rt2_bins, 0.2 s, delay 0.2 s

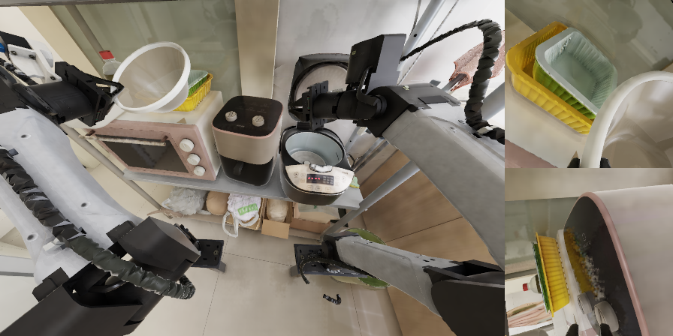R 327 -90 354, 71 60 -37, -29 -23 -93, 15. L 254 339 433, 98 -9 -18, 5 -75 66, 14. Camera -81 1 557, 64 5 -76, 5 -100 -3

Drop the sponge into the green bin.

0 129 108 119 122 140 119 211 129 105 127 133 131 120 255
